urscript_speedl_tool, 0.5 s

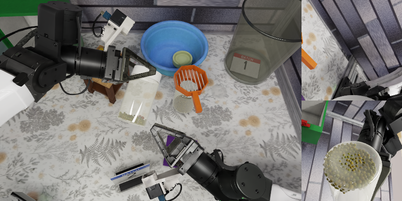R 22 426 168, -77 -24 60, -5 -90 -43, 90. L -4 374 281, 96 29 3, 27 -83 -49, 62. Camera 709, 1 87 49, 100 -2 0

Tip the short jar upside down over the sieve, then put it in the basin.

speedl(in_tool([-0.005, 0.005, 0.024, -0.02, -0.01, 0.04]), a=5) # right
rq_move(11) # right
speedl(in_tool([-0.001, 0.001, 0.000, 0.00, 0.00, 0.00]), a=5) # left
rq_move(146) # left
